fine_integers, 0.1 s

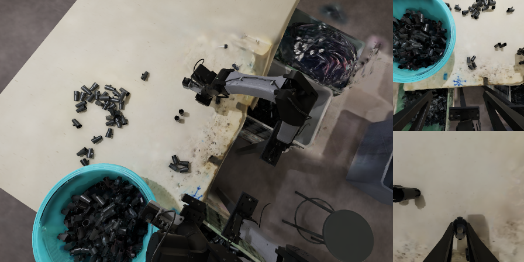R 423 -197 45, 32 5 -95, 12 -99 -2, 22. L 271 228 316, 45 -2 -89, -2 -100 1, 92. Camera 288 80 848, 9 -15 -98, -87 -50 0
42264,-19744,4489,-30616,-1742,-5007,2162,27091,22848,31589,30429,-239,7309,9200

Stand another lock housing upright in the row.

45216,-15790,8893,-27204,-6863,-9601,912,27084,22836,31598,30424,-242,7310,9200
